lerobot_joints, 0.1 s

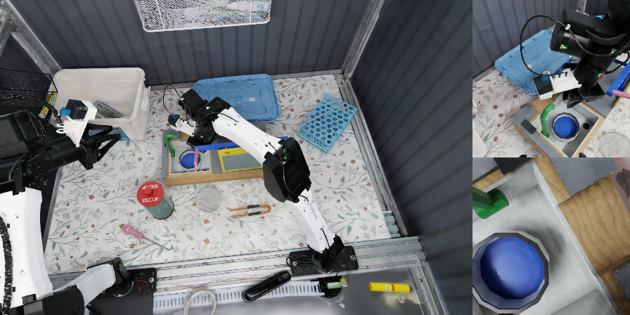R joints 40 132 123 -61 -6 -19, 398 50 108, 18 31 -93, 86 -50 0, 22. L joints 11 69 82 -57 52 37, 301 227 357, 59 -69 -43, -76 -65 -1, 30. Camera -91 -49 923, 46 -3 -89, -10 -99 -2
{"right_j1.pos": 40.1, "right_j2.pos": 131.9, "right_j3.pos": 123.0, "right_j4.pos": -61.1, "right_j5.pos": -6.4, "right_j6.pos": -18.8, "right_grip.pos": 24, "left_j1.pos": 10.6, "left_j2.pos": 68.9, "left_j3.pos": 82.3, "left_j4.pos": -56.8, "left_j5.pos": 51.6, "left_j6.pos": 36.9, "left_grip.pos": 32}

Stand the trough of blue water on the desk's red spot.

{"right_j1.pos": 40.4, "right_j2.pos": 132.3, "right_j3.pos": 122.1, "right_j4.pos": -58.7, "right_j5.pos": -6.5, "right_j6.pos": -19.1, "right_grip.pos": 23, "left_j1.pos": 10.6, "left_j2.pos": 68.9, "left_j3.pos": 82.3, "left_j4.pos": -56.8, "left_j5.pos": 51.7, "left_j6.pos": 36.9, "left_grip.pos": 32}
